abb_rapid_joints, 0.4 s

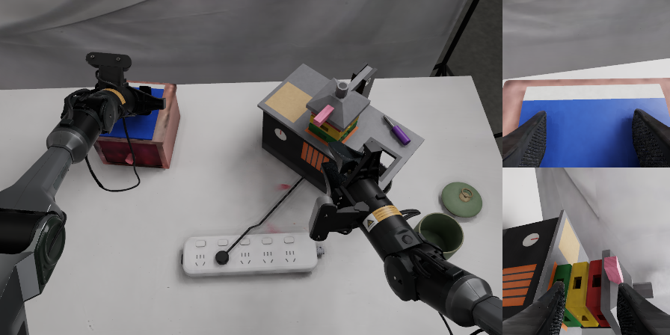R joints 10 87 -35 10 -33 -83, 389 -129 229, 91 35 -21, 28 -16 95, 38. L joints -5 132 -103 0 19 1, 613 236 124, 74 -7 -67, -11 -99 -1, 60. Camera 8 6 847, 51 -1 -86, -2 -100 0
T_ROB_R: MoveAbsJ [9.5,86.6,-35.3,9.9,-33.5,-82.6], vmax, fine, tool0;
T_ROB_R: g_MoveTo 38.4;
T_ROB_L: MoveAbsJ [-4.5,132.1,-102.7,0.4,18.7,0.7], vmax, fine, tool0;
T_ROB_L: g_MoveTo 60.4;

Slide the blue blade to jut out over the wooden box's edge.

T_ROB_R: MoveAbsJ [7.3,87.4,-41.4,0.2,-25.9,-86.0], vmax, fine, tool0;
T_ROB_R: g_MoveTo 40.1;
T_ROB_L: g_MoveTo 60.2;
